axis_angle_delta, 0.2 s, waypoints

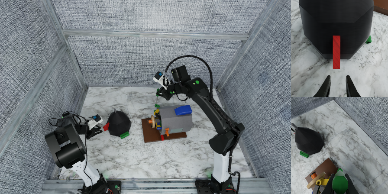R 432 -2 293, 41 58 -70, 82 -58 0, 17. L 310 361 68, 32 -63 -70, -86 -51 6, 26. Camera -92 98 900, 63 -3 -78, -1 -100 3

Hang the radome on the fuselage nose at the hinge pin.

right position: 0.0 0.0 0.0; rotation: -0.30 0.30 0.90 0.1; gripper: 0.5
left position: 0.0 0.3 0.5; rotation: 0.79 -0.56 -0.23 0.8; gripper: 2.7
